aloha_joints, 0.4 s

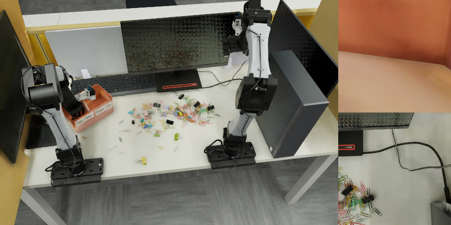R joints -13 76 97 -84 -5 -11, 270 -359 313, 47 -2 -88, -2 -100 1, 95. L joints 9 96 56 -55 11 63, 253 317 36, -7 -20 -98, -80 -58 17, 31. Camera -559 16 977, 64 -8 -76, -12 -99 0
[0.154, 1.684, 0.975, -0.962, 0.185, 1.092, 0.33, -0.228, 1.326, 1.701, -1.469, -0.084, -0.199, 1.00]

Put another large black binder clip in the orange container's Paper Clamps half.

[0.142, 1.673, 0.958, -0.964, 0.203, 1.082, 0.49, -0.228, 1.326, 1.701, -1.469, -0.084, -0.199, 1.00]
